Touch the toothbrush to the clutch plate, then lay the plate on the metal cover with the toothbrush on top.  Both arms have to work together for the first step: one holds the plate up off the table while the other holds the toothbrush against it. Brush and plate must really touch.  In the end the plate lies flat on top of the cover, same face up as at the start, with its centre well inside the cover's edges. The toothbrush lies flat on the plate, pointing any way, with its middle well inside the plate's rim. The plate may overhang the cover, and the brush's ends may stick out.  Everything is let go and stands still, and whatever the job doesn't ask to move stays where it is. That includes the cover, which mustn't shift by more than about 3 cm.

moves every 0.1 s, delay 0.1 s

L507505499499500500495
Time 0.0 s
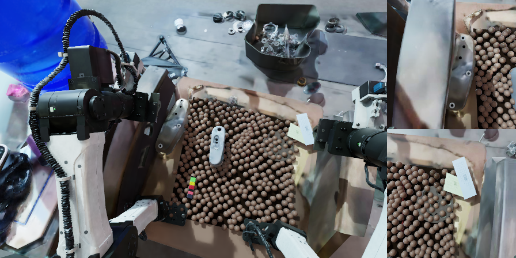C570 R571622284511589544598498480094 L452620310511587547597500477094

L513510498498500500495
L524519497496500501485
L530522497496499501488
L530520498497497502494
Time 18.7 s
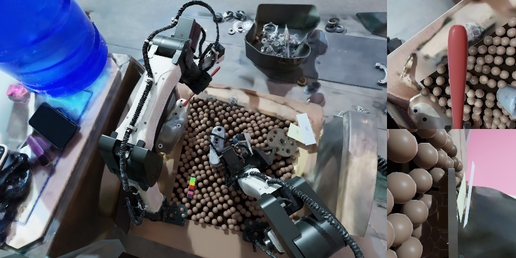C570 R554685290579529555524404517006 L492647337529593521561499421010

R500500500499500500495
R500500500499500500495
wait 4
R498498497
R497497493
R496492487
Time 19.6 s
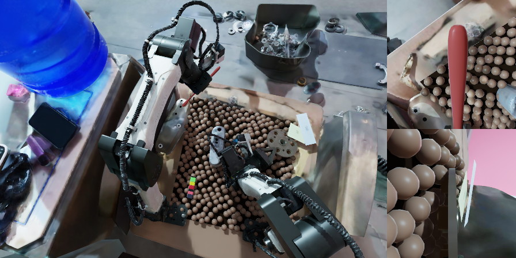C570 R554685289579530554523405519006 L492647337529593521561499421010

R493486483503501502495
R494471485504501502495
R496460487503501501495
R501466490
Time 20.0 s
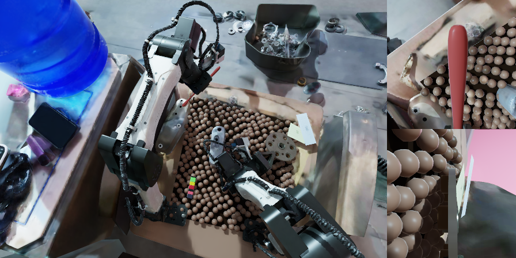C570 R551679285577531555525405518006 L492647337529593521561499421010

R494468495501498499495
R487471499499494497495
R474474507500488497495
R464478514502485498495
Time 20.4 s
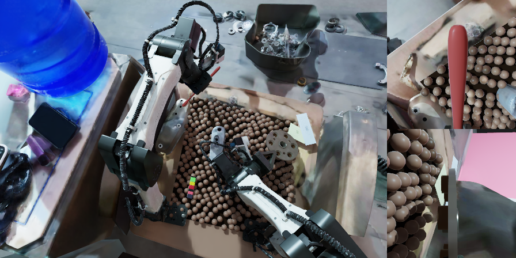C570 R549672284575531559525405518006 L492647337529593521561499421010

R469486513501486497495
R465489517502485498495
R461488521504483499495
R463488520505484501495
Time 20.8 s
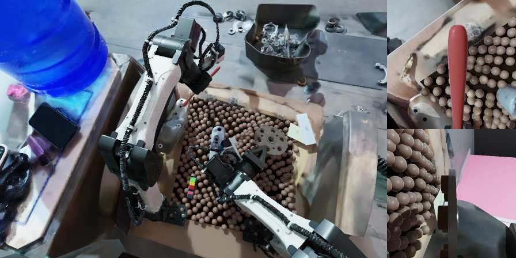C570 R539669287566530569519405524006 L492647337529593521561499421010

R460490520506483501495
R458492520505482501495
R461494518504484502495
R457493521505482503495
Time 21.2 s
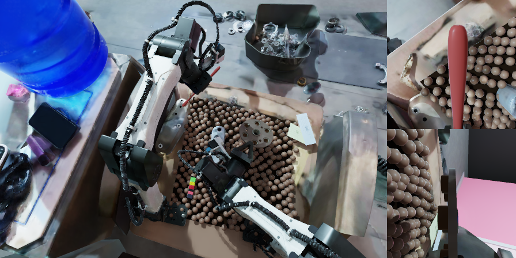C570 R529667292553528580512404525006 L492647337529593521561499421010

R453494522505481504495
R457497520504482504495
R453497521504481504495
R450497522504479505495
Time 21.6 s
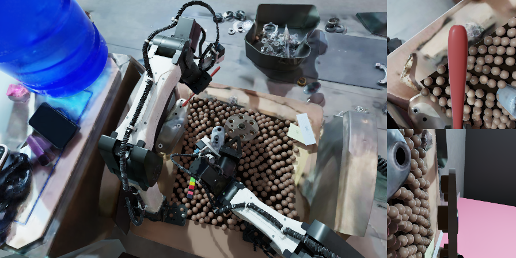C570 R517666297539527588506404526006 L492647337529593521561499421010

R454497519505481505495
R450496520505479506495
R446494521506477507495
R450493520506479508495
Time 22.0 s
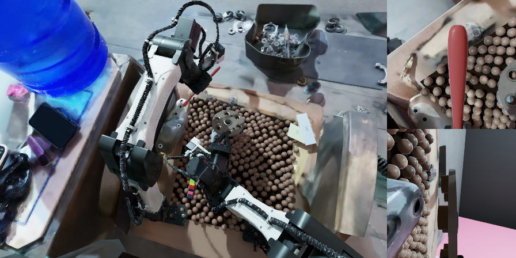C570 R507668302525527593499404528006 L492647337529593521561499421010

R445490521506477509495
R440486523507476510495
R443483523508478511495
R440481524509477512495
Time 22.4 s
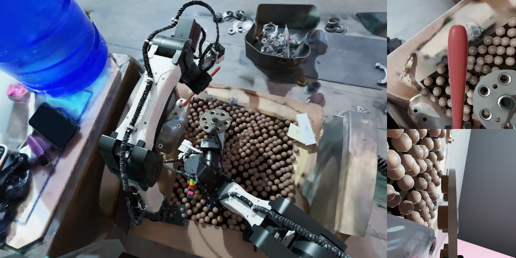C570 R499672305511530595492405531006 L492647337529593521561499421010

R438480524509475512495
R444479521509478513495
R451477519509481513495 L500508500
R457475517509483513495 L500517500
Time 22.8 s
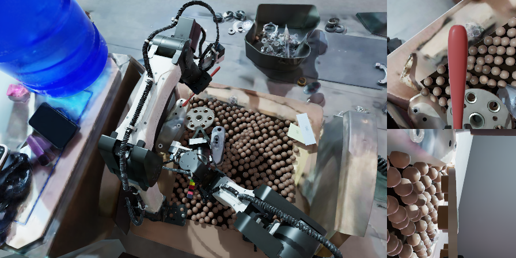C570 R486674309493531595487405530006 L492648338529593521561499421010

R465475515509487513495 L500525500
R472475513509490513495 L501521502
R477474511509492513495 L502513504504500498491
R479474511509493513495 L502504506505500498491
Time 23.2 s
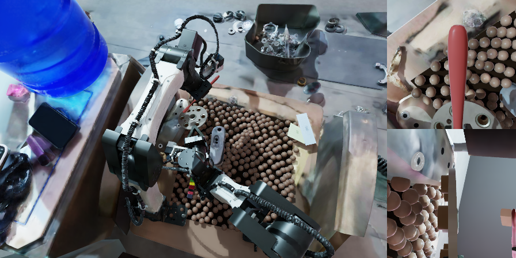C570 R482674310487531594485405529006 L491659336527595517561496421010

R480474510509494513495 L502500505505500498491
R480474510509494513495 L502499504505500498491
R482474509509495512495 L501501502504500499491
R486476507508497511495 L501501502503500499491
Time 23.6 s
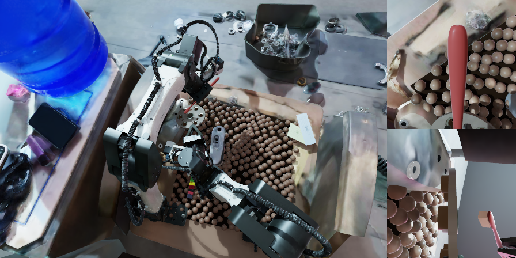C570 R480673312483529594488405527006 L492662337528594518561497421010

R490479505507498509495 L501499502503500499491
R494483504506499507495 L500499502503500499491
R497488503504500505495 L500501501
R499491502503500504495
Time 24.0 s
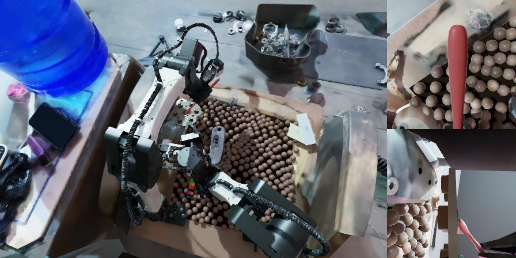C570 R478670313480525595492403524006 L492664337528594519561498421010

R499491502503500504495 L501497501
R499490501503501504495 L500496501
R499490501503501503495 L500497500
R499491501503501503495 L500498500
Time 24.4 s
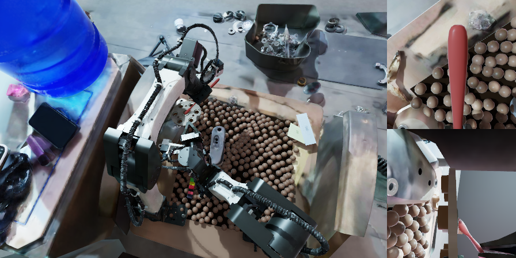C570 R477670313479525595492403524006 L492664337528594520561498421010

R499492501502501503495
R499493500502501503495
R499494500
R500494501
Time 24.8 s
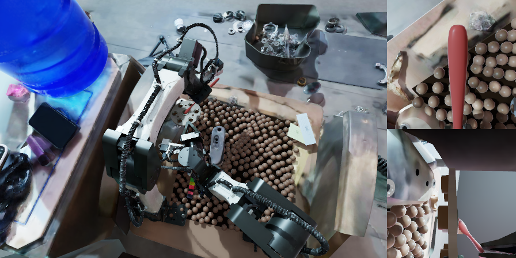C570 R477670313479524595493403523006 L492663337528593521562499421010

R501494501
R501494501
R500494501
R501495501
R501495501
R501495501
R501495501
R501495501
R501495501
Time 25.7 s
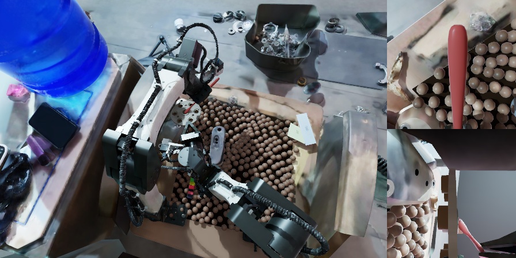C570 R477670313479524595494403523006 L492663338529593522562499421010

R500495501
R500495501
R500495501 L500503499
R500495501 L500506499
R499495501 L500506499
R499495500 L499505498
R499495501 L499503498
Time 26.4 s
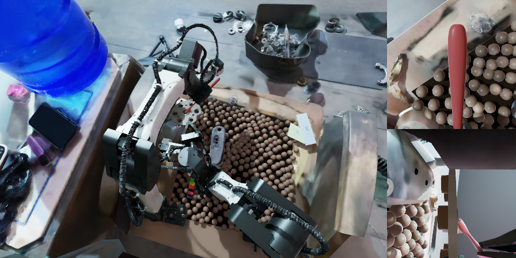C570 R478669313480524595494403523006 L492664338529593522561499421010

R500496501 L499502498
R500496501 L499502498
R499496500 L498502498
R499496500 L498502498
R500496501 L499502498
R500496501 L499502497
R500496501 L499502497
R500496501 L499502498
R500496501 L499502498
R499496500 L499502498
R496501504500497500495 L498494497
R493505507498494500495 L497487497
R488512510497492499495 L497474498
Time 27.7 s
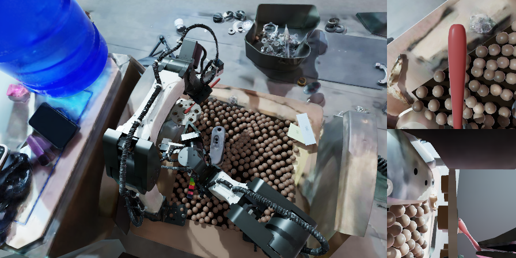C570 R478669313480523595494403523006 L492664338530593522561500421010

R484518512495490499495 L497466496
R483528510494488497495 L497465495
R483542505491487494495 L496470493
R487550499489488490495 L496478493
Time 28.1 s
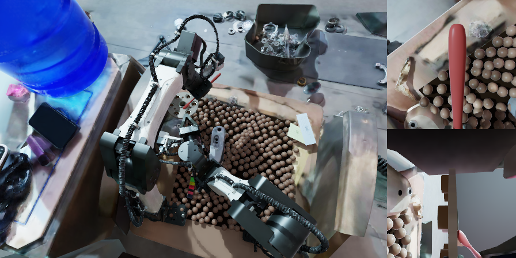C570 R475662319476515596503401516006 L492656338529593522561500420010

R488559494487489487495 L498480497
R490565492486490486495 L499480500
R490569492485490485495 L500479503
R491570491485490485495 L500480505
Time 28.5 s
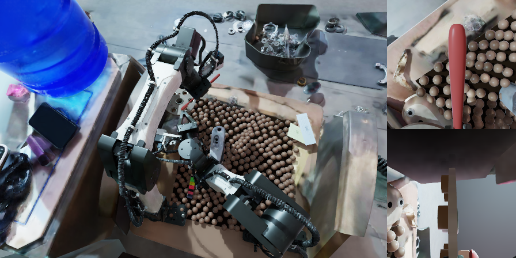C570 R473663320475513596505401515006 L491652336528594520561499420010

R491567490485490485495 L500482504
R492563490486491486495 L500486505
R492563490486491486495 L500489505
R492564489486491486495 L501492505
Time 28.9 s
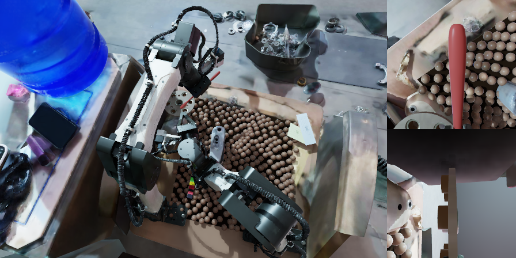C570 R472666321474514596505401515006 L491649335528594520561499420010

R493563489486491485495 L501492506
R495562489485491485495 L501491507502499499491
R495559489486491485495 L501491507503499498491
R495559488486491485495 L501493506
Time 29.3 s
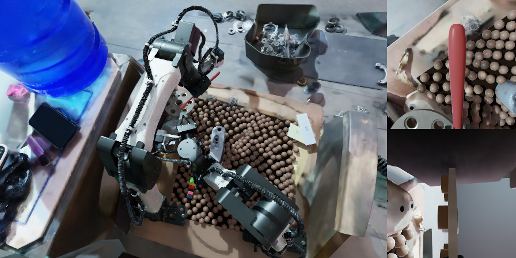C570 R472667321474513596505401515006 L491649336528594520561499421010

R495559488486491485495 L500495503
R495560488485491485495 L501496503
R496556488486492485495 L501496503
R498546489488493487495 L501497502
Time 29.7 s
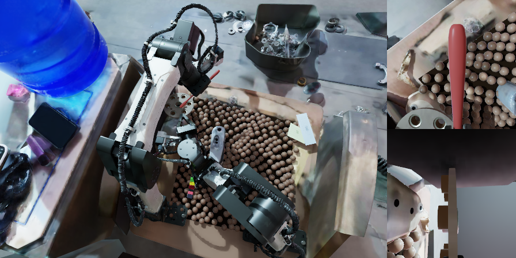C570 R471672321472518594501402519006 L491648336529594520561498421010

R501536490490495489495 L501497502
R503527492492497492495 L500498502
R504521493493499493495 L500498502
R505517495495500495495 L500498501
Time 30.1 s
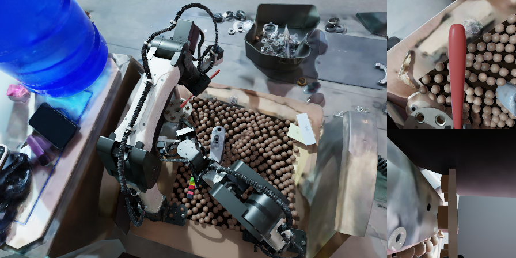C570 R470678319468525591494403524006 L491648336529593520561498421010

R505511497497501496495 L501498501
R505509498497501497495 L501498501
R505509498497501497495 L501499501
R504509498497501497495 L501499501
R504509497497501497495 L501498501
R504509497497501497495
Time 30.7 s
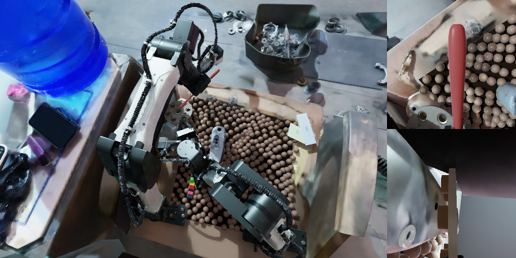C570 R470679319468525591493403525006 L491648337529593521561498421010

R504509498497500497495
R504509498497500497495
R503509497497500497495
R502509496497500497495
R503509497497500498495
R504508498497500498495
R503507498498500498495
R501507497
R501507498
R502507498
R502507499
R501507498
R501507498
R501506499
R502506499
R501506499
R501506499
R501506499
R501506499
R501506499
R501506499498500498514
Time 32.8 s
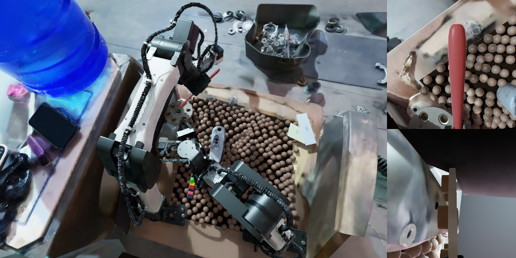C570 R470679319468526591493403525006 L491648337529593521561499421010

R501506499498500498511
R499499501500500501507
R489472510508500509500
R487469511509500510500
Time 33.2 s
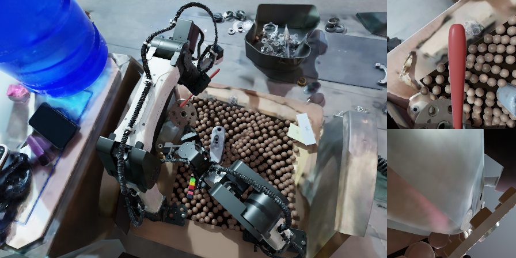C570 R474688315472538588483408535016 L491648337529593521561499421010

R487470511509500509500
R488469511510500509500
R490472510509500509516
R493476508508500508516
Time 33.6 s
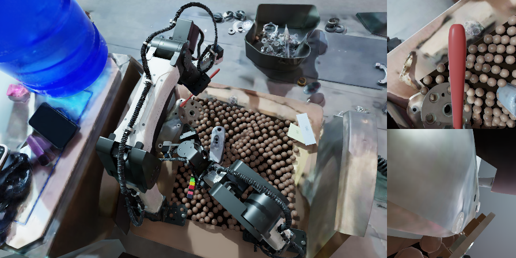C570 R473686317472537589485407534023 L491648337529593521561499421010

R494477506508500508509
R494479505507500507500
R495482504506500506500
R497486504505500504500
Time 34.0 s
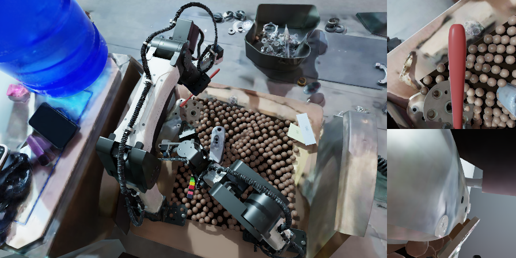C570 R472683318471532590488405530031 L491648337529593521561499421010

R498490503503500503517
R499494501502500502517
R499497500501500501509
hold
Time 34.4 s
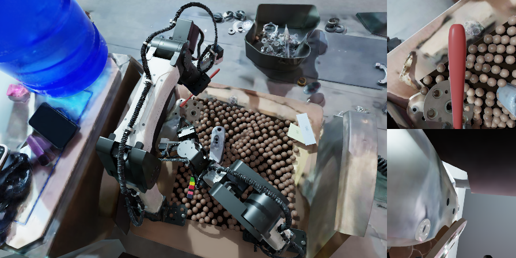C570 R471681318470528591491404527048 L491648337529593521561499421010

hold
hold
R501501500499500499517
R501501500499500499517
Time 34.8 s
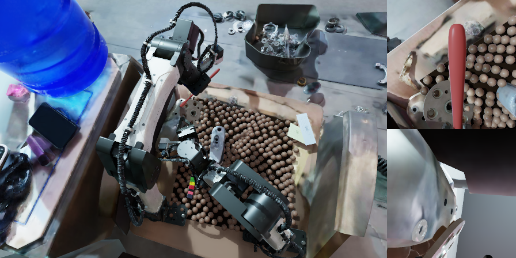C570 R471681318470528591492404527056 L491648337529593521561499421010

R501501499499500499508
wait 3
R502501495
R504500490
R508495479 L496507498498500502491
R512490468 L492512496497500504491
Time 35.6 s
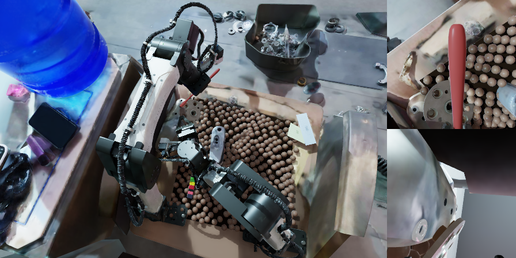C570 R471680317469528591491404527065 L491648337529593521561499421010

R514480464 L485524492494500507491
R515473466 L477535489491500511491
R516475473499503500500 L474537489491500512491
R516484478498504499500 L471538489491501513491
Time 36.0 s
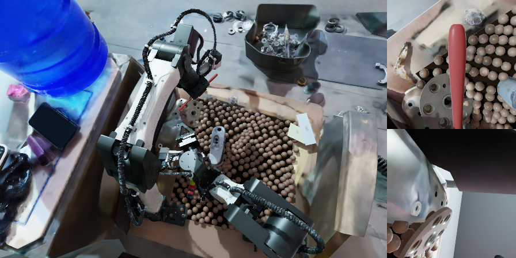C570 R472669307465525590492403524065 L488654334524596516562497422010

R516495482497504498500 L470542487491501514491
R516503485496505497500 L471542487491502514491
R514507489496504497500 L473539489491502513491
R512508493496504498500 L476533493493502511491
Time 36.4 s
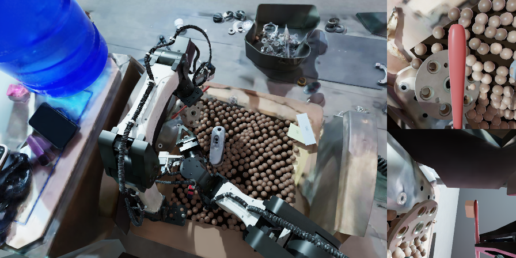C570 R474665303466525591491403524065 L481663330514599508563497422010

R511510495496504498500 L478531494493502510491
R510510496497504499500 L480532493493502510491
R510508496497504499500 L483530493493502509491
R509507496498504500500 L485528494493502508491
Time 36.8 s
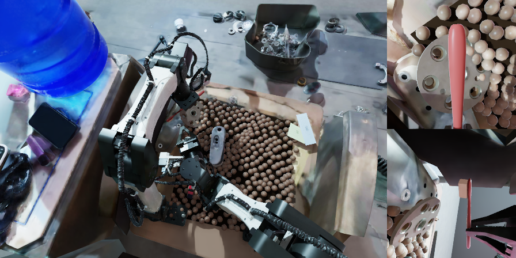C570 R475666302467527590490404525065 L476667329509599506563499423010

R507506496498503500500 L486526494493502507491
R504503498 L486527494492502507491
R502501499 L487528493492502507491
L487529492491502507491
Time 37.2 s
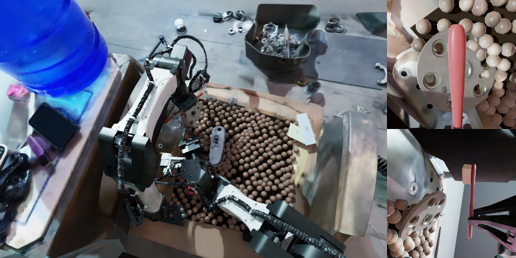C570 R477667302469529591491404527065 L475669329507600505563500422010

L487529492491502507491
L488526493492502507491
L490524493492502506491
L491522493493502505491
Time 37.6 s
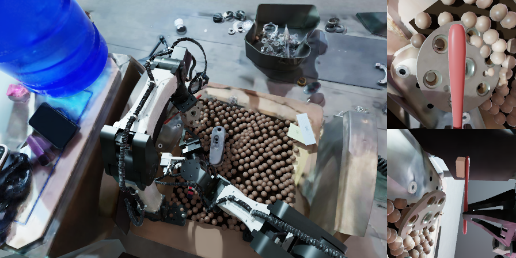C570 R477667302470529591491404527065 L474671329505600504563500422010

L492522493493502505491
L492522493493502505491
L492521493493502505491
L493518494493502504491
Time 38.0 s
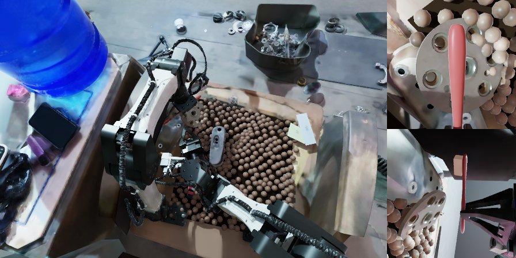C570 R477667302470529591491404527065 L473673328503600502562500422010

L495511496496501503491
L497503498
L499499498
L500499498
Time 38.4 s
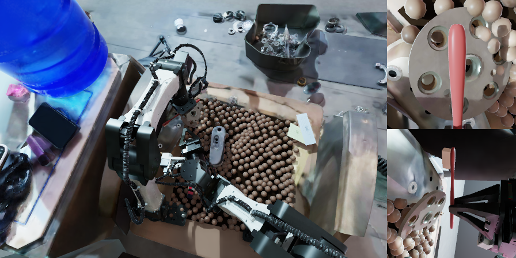C570 R477667302470529591491404527065 L472676328500600499562499421010

L500499498
L500499498
L500498498
L500498499
L500498499
L500498499
L500498499
L500498499
R501502503500503501500 L502491499
R503504505500505502500 L504484500
R506508509499511504500 L510471504502500497491
R509512514499516506500 L516459508505500494491
R508513515499517507500 L516460508505499493491
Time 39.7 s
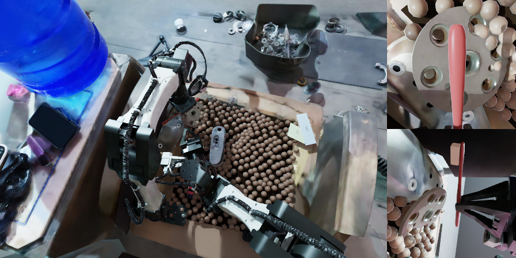C570 R479669302475530592493404529065 L472671329501600501562500421010

R507510518500519509500 L521459506506499490491
R507506520501520511500 L527457505507500487491
R506505519501519511500 L528457505508500486491
R509510520500521510500 L527458505509499486491
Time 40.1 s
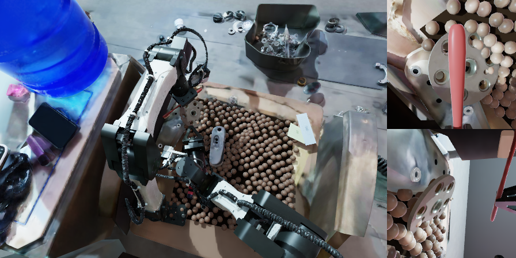C570 R480673306487529595504405530065 L476662333507600506561500421010

R512515521499523510500 L524460504508499487491
R512522520499521508500 L519469502507499489491
R512526515499516505500 L516475501505499491491
R512526512499512503500 L513481499504499493491
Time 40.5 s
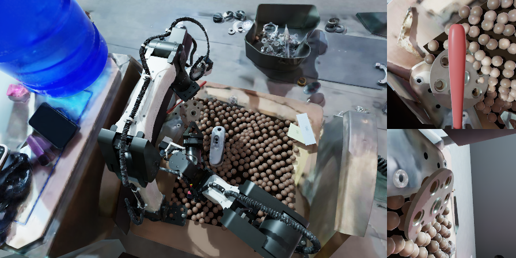C570 R481677310499530596516406529065 L479657334514598510562500421010

R510518511500510502500 L512483500504499494491
R506512511501508503500 L511483500504500495491
R504509511502506503500 L511483500504500495491
R503510510502505503500 L510484501504500495491
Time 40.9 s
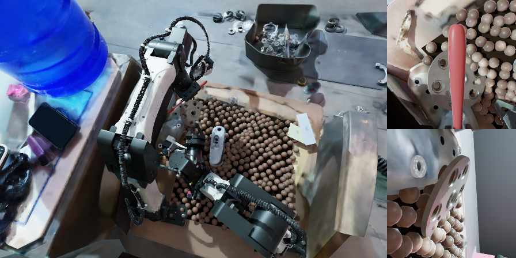C570 R483682310503532595517406531065 L481656333516598511562499421010

R504511511502505503500 L506488501503500496491
R503509511502505503500 L503494501
R502508511503504503500
R501507511503504504500 L500502501
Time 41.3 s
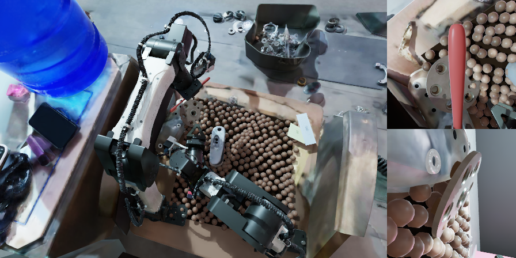C570 R483685311505533594517407531065 L483652333519597514562499421010

R501504510503504504500 L499502501
R501502510503504504500 L499502501
R501500510503504504500 L499502501
R501500509503504503500 L499502501
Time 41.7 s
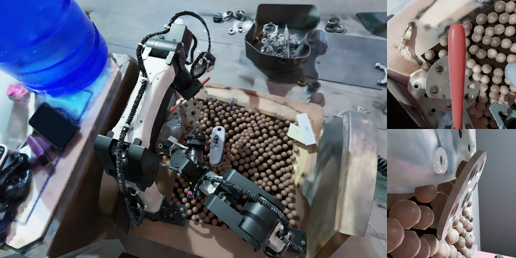C570 R483686311505532595517406531065 L483652333519597514562499421010

R501501509503504503500 L499502501
R501501509503504503500 L499502501
R502500507502503503500 L499502501
R502499505502503502500 L499502501
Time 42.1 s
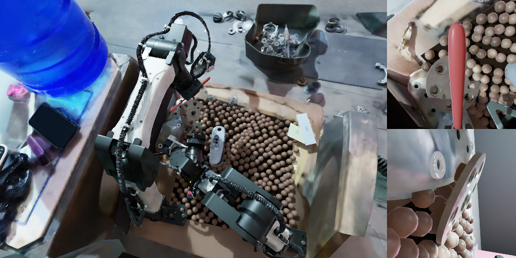C570 R483687313506531595519406529065 L483652333519597514562499421010

R501499502 L499502501
L499502501
L500502501
L500502501
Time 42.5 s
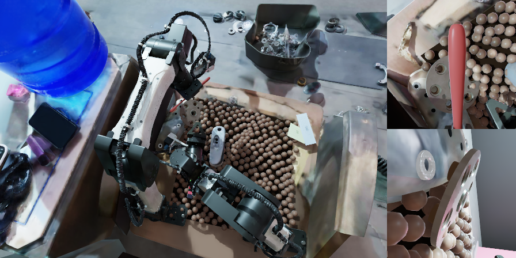C570 R484686314507530595521406527065 L483652333519597514562499421010

L500502501
R500501501 L500502501
R500501502
R500502506 L500502501
R501502509
R501501512
R501502512
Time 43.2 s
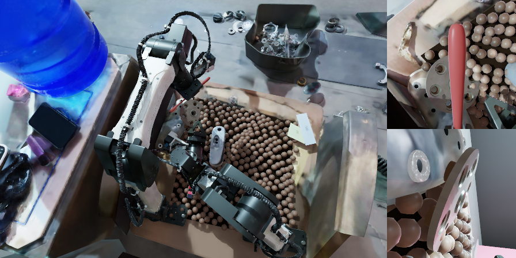C570 R485686316509529595523406526064 L483652333519597514562499421010

R499503512498497498500
R496503511498496498500
R494503508498495498500
R494503507498494498500
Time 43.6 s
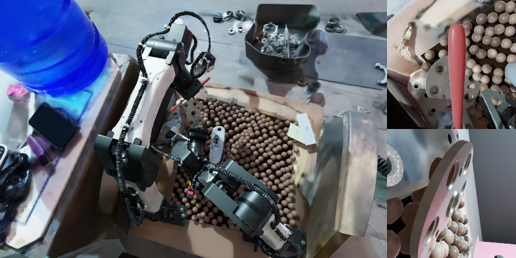C570 R486686319511528595524406525064 L483652333519597514562499421010

R494503508498494498500
R494503508498494498500
R494503507498495498500
R493503505498494498500
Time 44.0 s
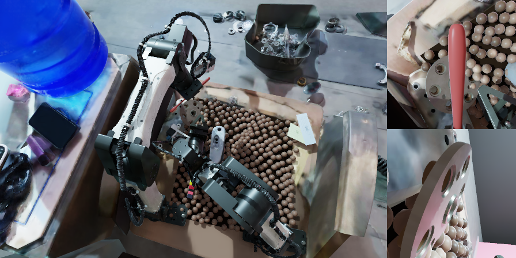C570 R486686321511528595524406525064 L483652333519597513562498421010

R493503504498495498500
R494503503498495498500
R494503502498495498483
R494503502497495498483
